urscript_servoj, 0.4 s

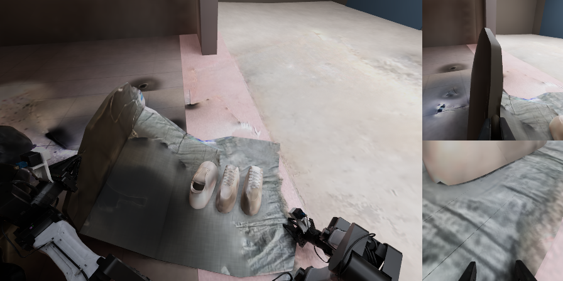R joints -45 86 21 -14 -54 -78, 234 -291 23, 66 49 -57, 61 -79 3, 38. L joints 58 79 70 11 72 -4, 322 457 404, 97 -25 1, -25 -97 2, 9. Camera -48 53 856, 69 -3 -72, -4 -100 0
servoj([-0.7905, 1.5047, 0.3649, -0.2388, -0.9451, -1.3696]) # right
rq_move(152) # right
servoj([1.0084, 1.3845, 1.2260, 0.1956, 1.2645, -0.0621]) # left
rq_move(230) # left

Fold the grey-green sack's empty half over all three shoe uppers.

servoj([-0.7840, 1.5032, 0.3583, -0.2587, -0.8936, -1.3630]) # right
rq_move(153) # right
servoj([0.7351, 1.1740, 1.4086, -0.4141, 1.1685, 0.1341]) # left
rq_move(255) # left
